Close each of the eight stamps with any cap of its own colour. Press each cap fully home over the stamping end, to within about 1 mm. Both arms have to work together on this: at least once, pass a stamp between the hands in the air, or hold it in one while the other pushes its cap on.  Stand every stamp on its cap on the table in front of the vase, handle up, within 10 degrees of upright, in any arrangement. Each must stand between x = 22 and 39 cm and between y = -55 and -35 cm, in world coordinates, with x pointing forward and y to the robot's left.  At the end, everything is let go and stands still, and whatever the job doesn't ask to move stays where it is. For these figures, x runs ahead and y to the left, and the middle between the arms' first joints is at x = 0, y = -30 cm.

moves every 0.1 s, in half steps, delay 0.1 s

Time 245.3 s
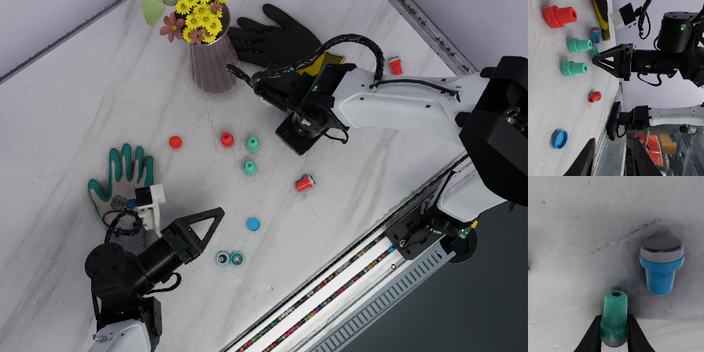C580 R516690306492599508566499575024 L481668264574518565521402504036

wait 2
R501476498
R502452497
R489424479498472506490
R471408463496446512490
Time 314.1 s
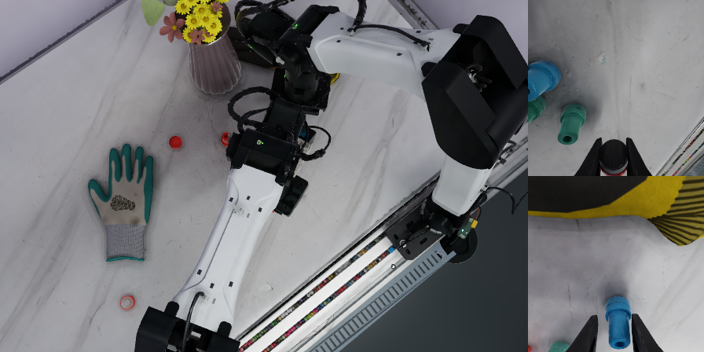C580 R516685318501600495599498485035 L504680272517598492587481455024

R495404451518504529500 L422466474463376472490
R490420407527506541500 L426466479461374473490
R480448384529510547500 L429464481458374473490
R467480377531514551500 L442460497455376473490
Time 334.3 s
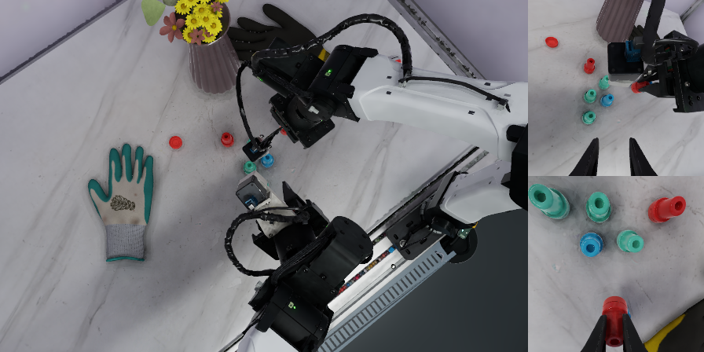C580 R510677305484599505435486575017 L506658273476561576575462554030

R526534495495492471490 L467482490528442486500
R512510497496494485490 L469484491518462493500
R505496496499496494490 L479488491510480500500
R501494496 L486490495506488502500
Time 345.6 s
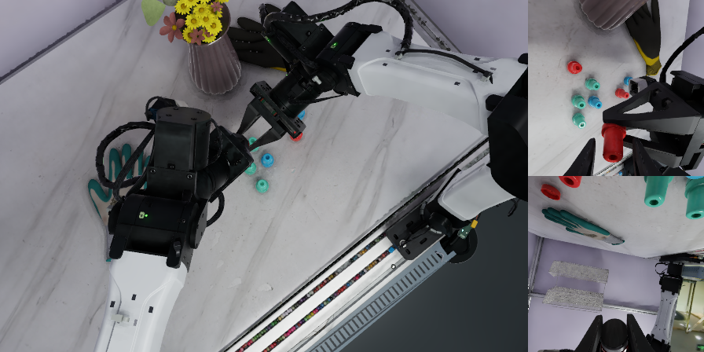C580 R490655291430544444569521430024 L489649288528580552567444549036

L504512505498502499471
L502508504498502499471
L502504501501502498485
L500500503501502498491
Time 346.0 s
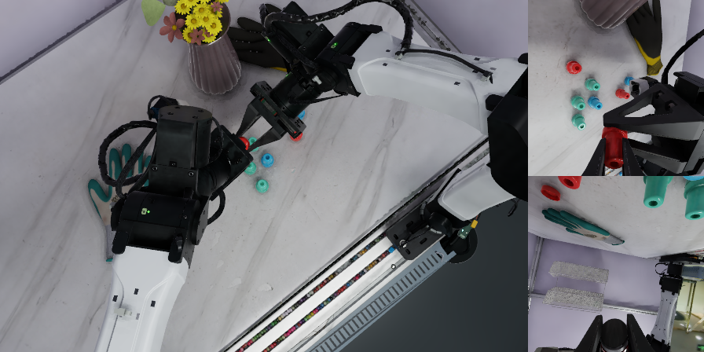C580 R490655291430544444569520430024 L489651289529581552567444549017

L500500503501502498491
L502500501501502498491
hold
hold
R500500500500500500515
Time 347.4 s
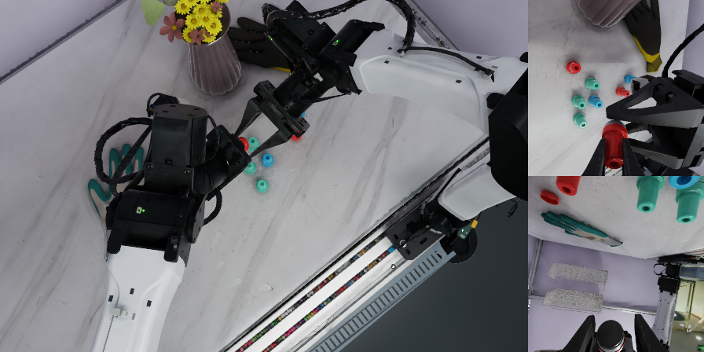C580 R492656292430545444569520430038 L488649289530581550570445546017

R588472504551468526500 L381554528480544560490
R597478481567456531500 L378592525472550564490
R582486472564456528500 L391608521467554560490
R565498471554460521500 L401606521468556556490
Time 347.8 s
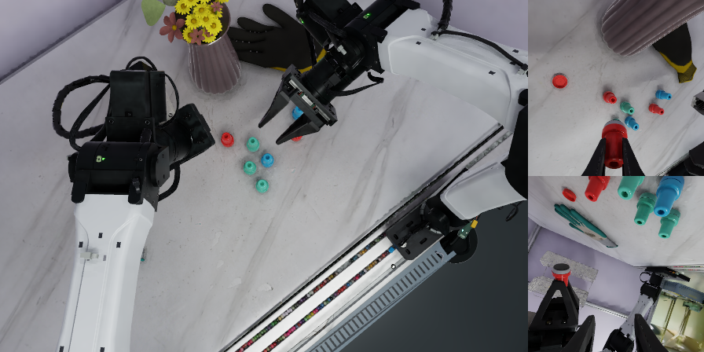C580 R504652295431549447572543446038 L470656297517590541588468535016

R540508480534472511500 L415608516469554551490
R524508488519484504500 L425612516469552547490
R515504494510492503500 L452596501476538535490
R511500496506496502500 L473578489483524522490
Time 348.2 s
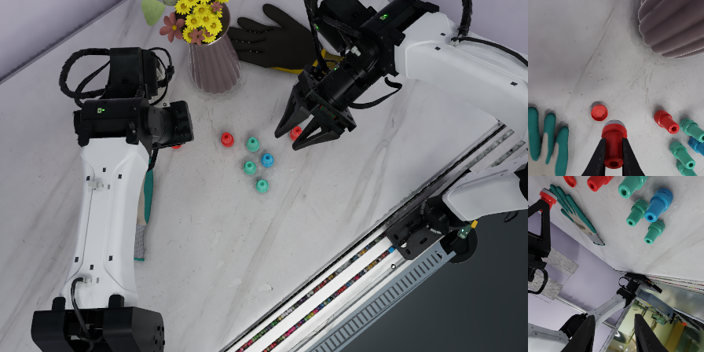C580 R509652293435553447575556465038 L458675303504596526599492514016

R510498497 L488538483490512513490
R510498497 L492512491497506508490
R508498499 L494500495499502504490
R504498498 L495500494
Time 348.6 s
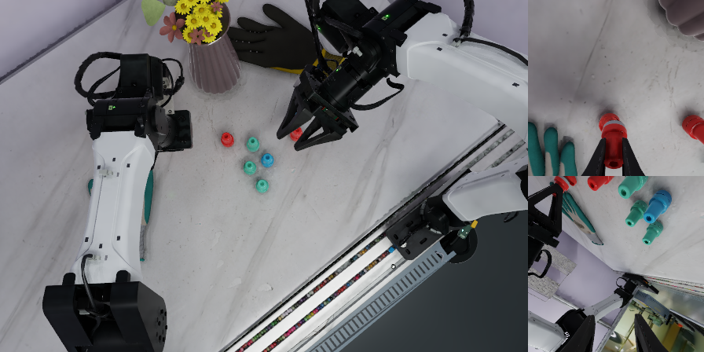C580 R510652292435554447575558467038 L456682302500598521600498506016

L494500491
L496500489
L496498492
L496498492
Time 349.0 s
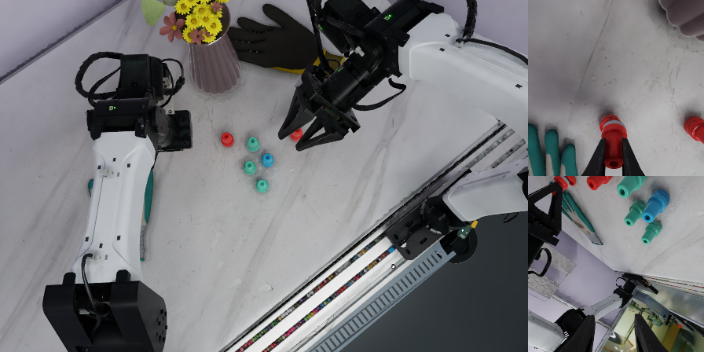C580 R510652292435554447575558467038 L456683302500598521600499506016

L498496493
L499496494
L501496496
L500496497
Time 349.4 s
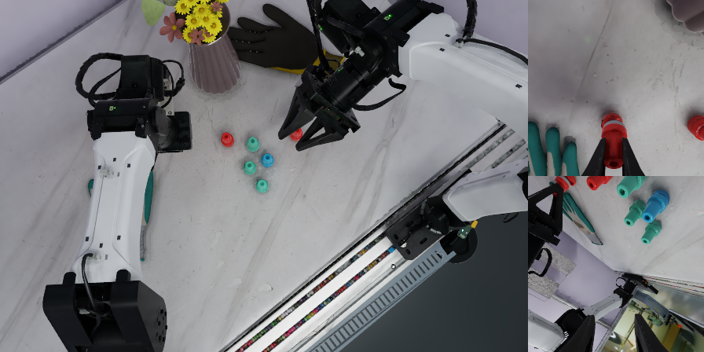C580 R510652292435554447575558467038 L455683301499598520600500506016

L500494500
L500494500
L500494500
L500494503
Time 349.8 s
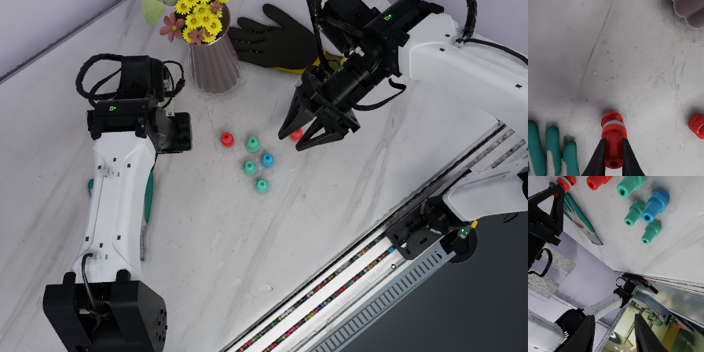C580 R510652292435554447575557467038 L455683301499598520600500506016

L500494503
L499494502
L498502503500500500490
L496508505499500502490
L496516505
L496524505
L498522506
L498522506
L499522504
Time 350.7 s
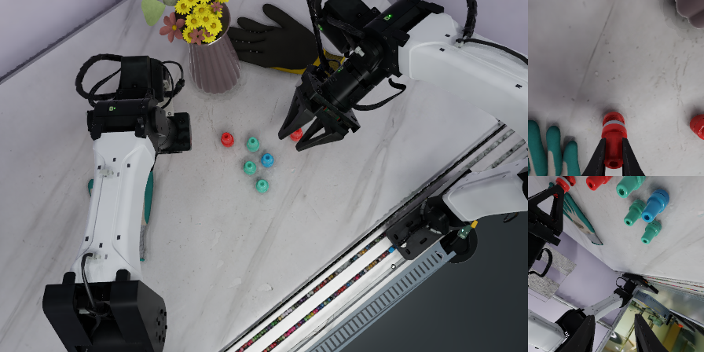C580 R510652292435554447575557467038 L455683301499598520600500506016

L499522504
L499522494
L499522484
L501518476
L501502476
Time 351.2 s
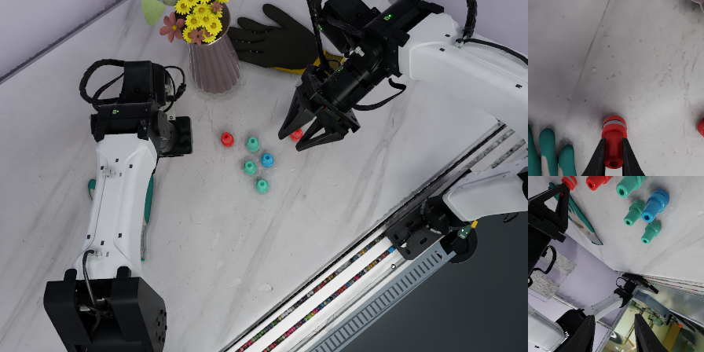C580 R510652292435554447575557467038 L455686299499598519600500506016

L500500480
L500500490
hold
hold
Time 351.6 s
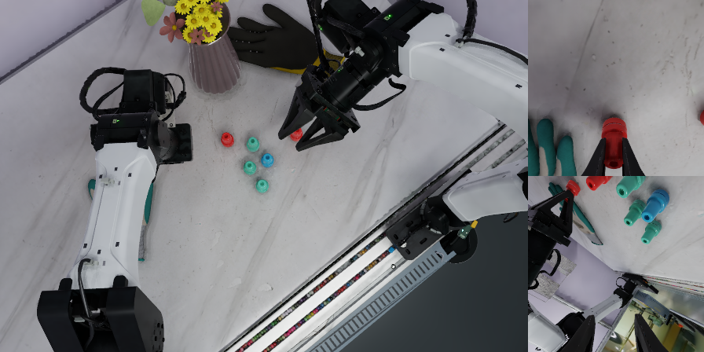C580 R510652292435554447575557467038 L455686297499598519600500506016

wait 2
L498504499493500500490
L500508500488500499490
L499510504480500500490
L498522506474500498490
L500534497467500497490
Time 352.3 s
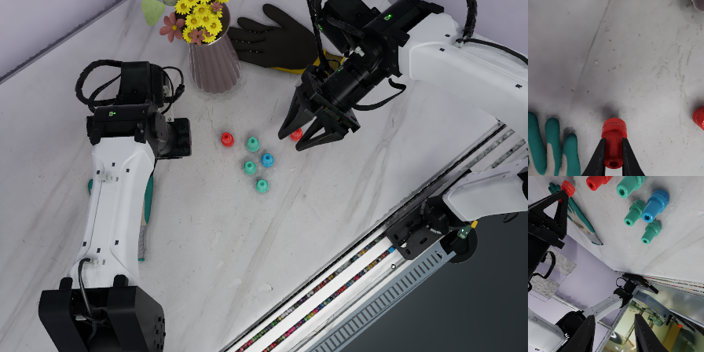C580 R510652292435554447575557467038 L455683299498598518600500506016

L502538481462500497490
L502532474467500497490
L504526468474500498490
L503522467480500497490
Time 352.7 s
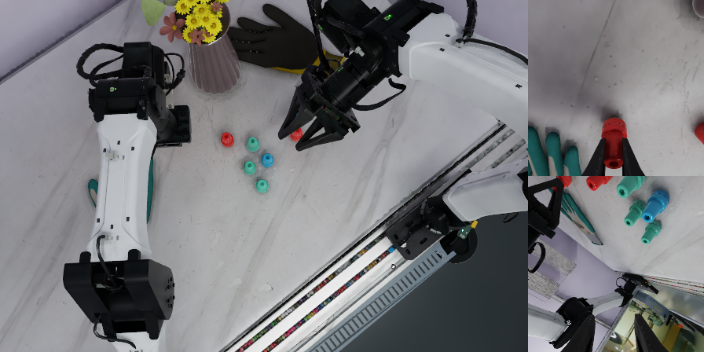C580 R510652292435554447575557467038 L454685302499600509600501506016

L504522475486500499490
L504520485490500497490
L503520490491500498490
L502520491493502500490
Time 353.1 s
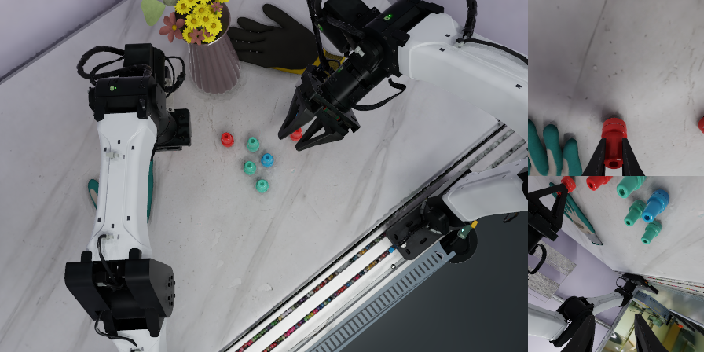C580 R510652292435554447575557467038 L454685299499600505600501506016

L502518494
L501510498
L501510498
L501510498
L501508498
L501508498
L501508498
L501508498
L501508498
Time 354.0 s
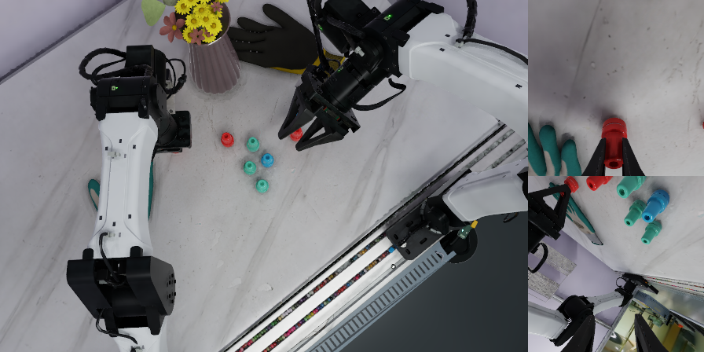C580 R510652292435554447575557467038 L454687299499600503600501506016

L501508498
L501508498
L501508498
L501508498
L501508498
L501506498
R526500499 L501478498503500500490
R548500499 L501450498506500499490
R592500494 L501452498506500499490
R625500487 L501454498506500499490
R619500479497494498500 L499454504508498499490
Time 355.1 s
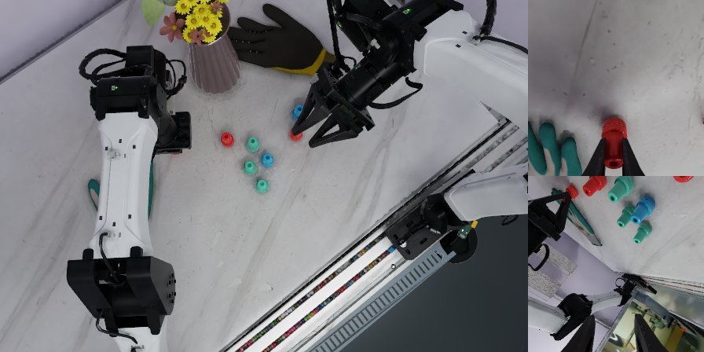C580 R518652294432554450573559465038 L455686298499600502600501505016

R596498472497490498500 L500454507510498500490
R556498469497486498500 L500454510510498500490
R530498470497486498500 L500456510510498500490
R515498476497488498500 L498440509512498501490
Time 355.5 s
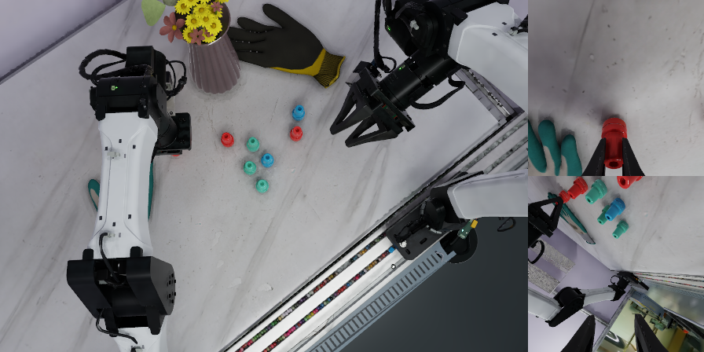C580 R531652294432554450573559464038 L455686298499600501600501505016

R512498481495492496500 L499434504510498500490
R509498484495494496500 L525416477508486499490
R510498487495496496500 L549402455508476499490
R507498490495498496500 L596404440508462496490
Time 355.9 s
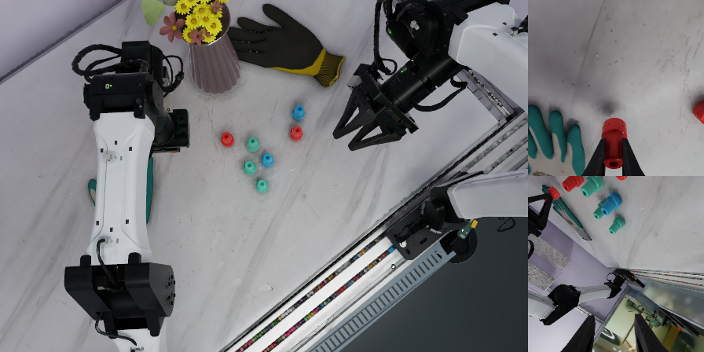C580 R532652292434554448574559467038 L455681296499600501600501508016

R505500494 L635404451515454496490
R502500497 L662428465516448495490
L668456467513440492490
L662484472509434492490
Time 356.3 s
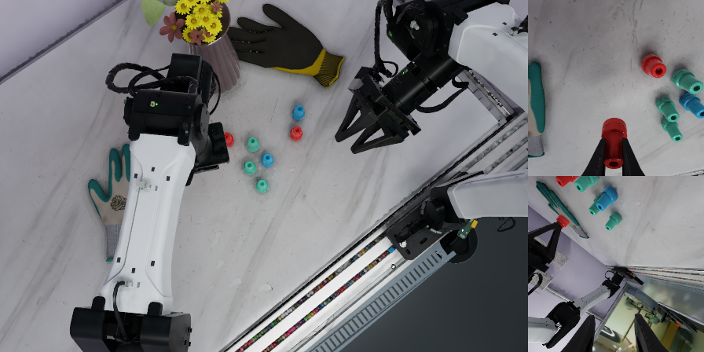C580 R533652291435554447575558467038 L476670286499600502597500524016

L655498477509430492490
L627530501506434495490
L601564522502436494490
L557584528496452499490
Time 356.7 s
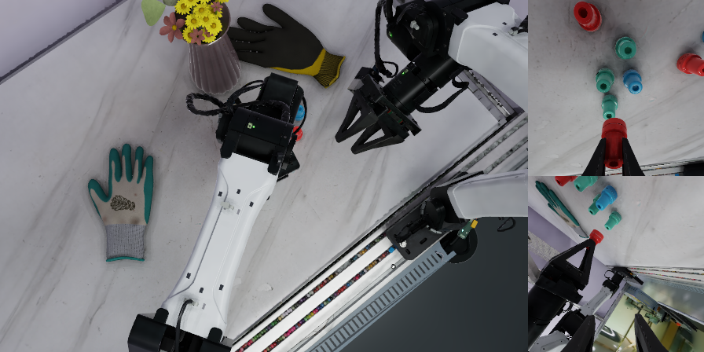C580 R533652291435554447575557467038 L499671282500600504589498545016

L520590523492466501490
L502554511493480502490
L500514507500488500490
L502492511506492499490
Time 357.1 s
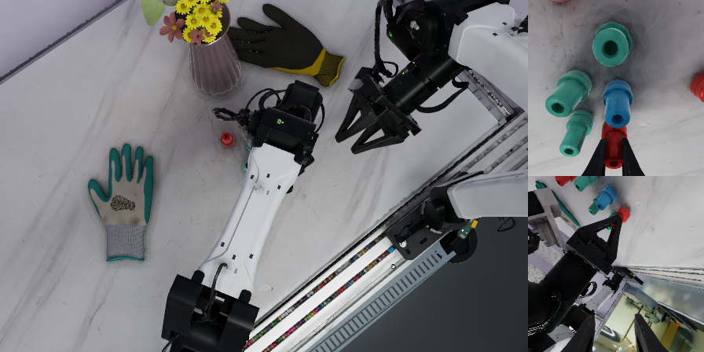C580 R533652291435554447575557467038 L506685284499600499580502560016

L500490510506494499490
L500498510503494500490
L501506508
L500514507
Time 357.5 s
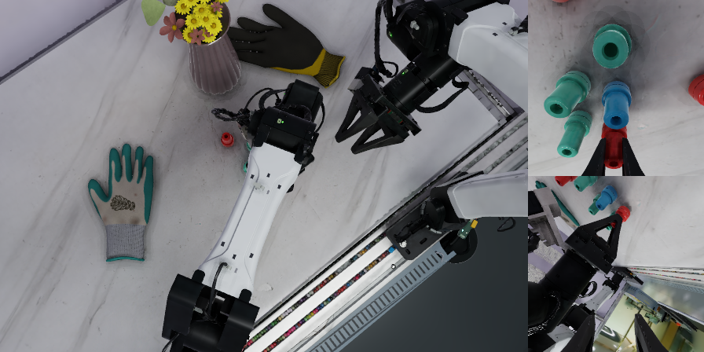C580 R533652291435554447575557467038 L507685285499600500579501561016

L498524503496496502490
L496526499496498502515
L497526498495498504515
L495514496496498502512
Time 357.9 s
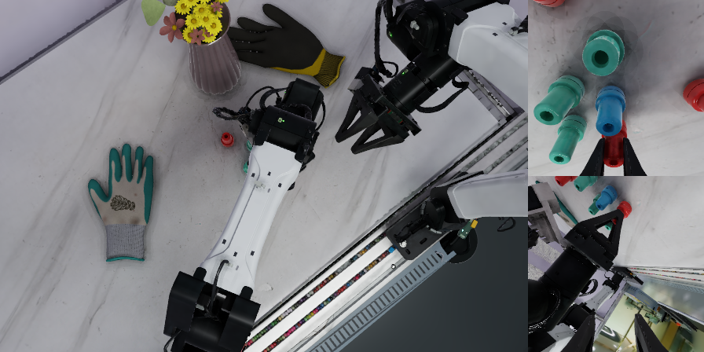C580 R533652291435554447575557467038 L507686286499600500579500562024

L495508496
L495484496499498502514
L495462496499498502514
L485430486499498502508
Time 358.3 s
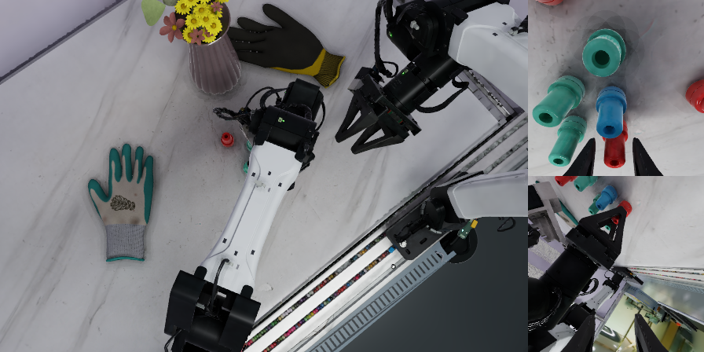C580 R533652291435554447575557467038 L507686286499600500579501562040

L477412475
L459426449493498502500
L446428436
L437434424
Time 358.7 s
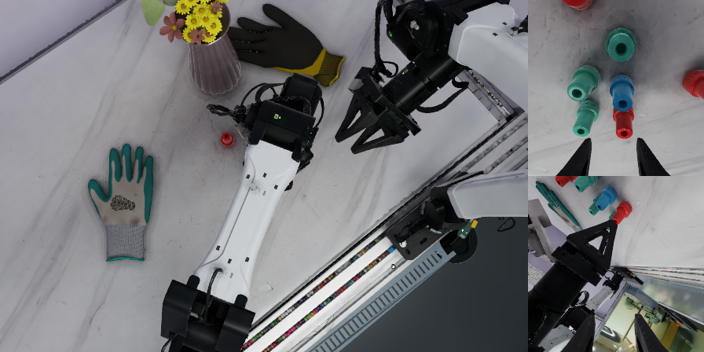C580 R533652291435554447575557467038 L505680284499600498578502562043

L436444429507500498500
L450464447510502497500
L463476467510504497500
L483486490510504497500
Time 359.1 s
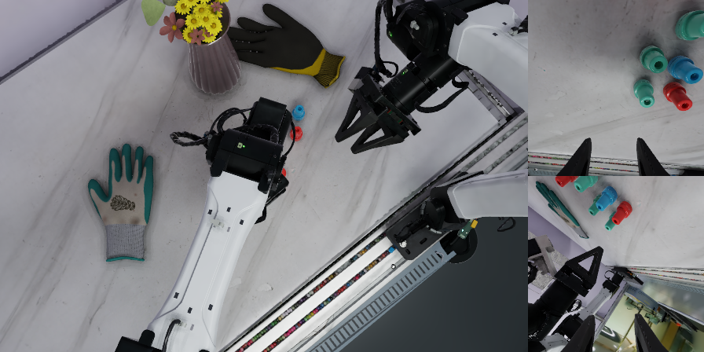C580 R533652291435554447575557467038 L494672270498600495577505564043

L493488500508504499500
L496488502508504499500
L497486500507504498500
L495484496506504499500
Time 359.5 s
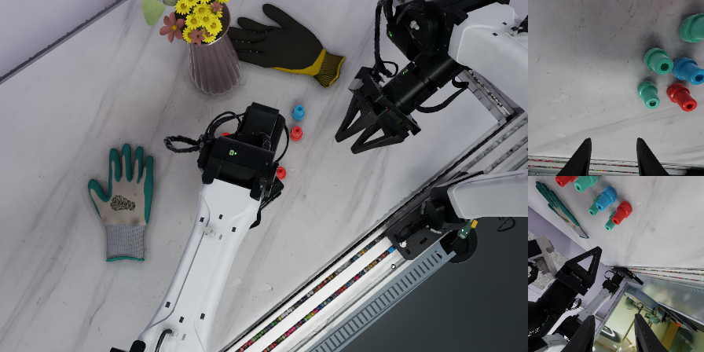C580 R533652291435554447575557467039 L493672269499600496577503564043

L495482496506502499500
L497482498
L498488499
L497496500
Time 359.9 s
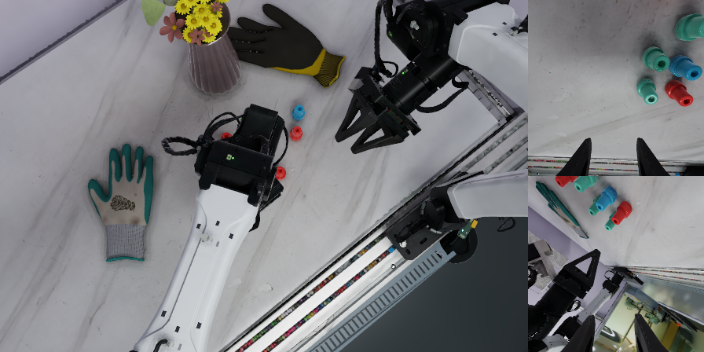C580 R533652291435554447575557467039 L493670269499600499578501563043

L497504498
L497506498
L498504499
hold
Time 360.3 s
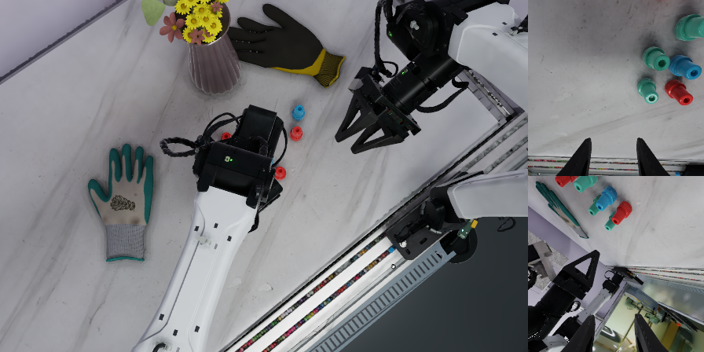C580 R533652291435554447575557467039 L492670269499600499578501563043

hold
hold
hold
hold
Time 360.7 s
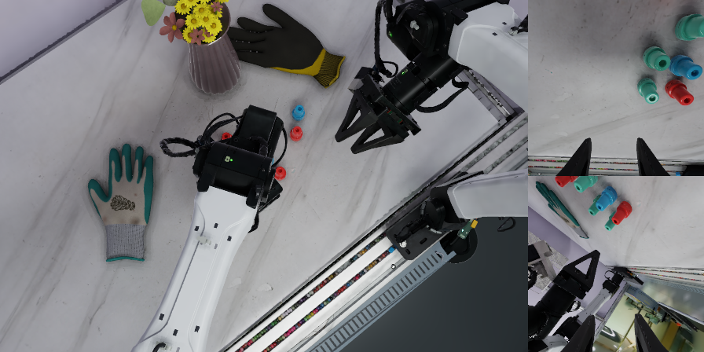C580 R533652291435554447575557467039 L492670269499600499578501563043

hold
hold
hold
hold
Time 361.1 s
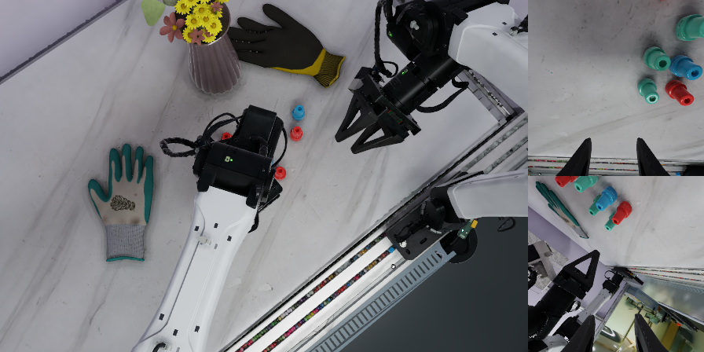C580 R533652291435554447575557467039 L492670269499600499578501563043

hold
hold
hold
hold
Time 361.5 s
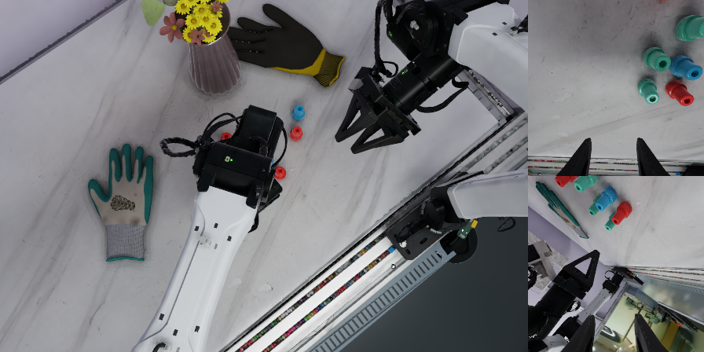C580 R533652291435554447575557467039 L492670269499600499578502563043

done
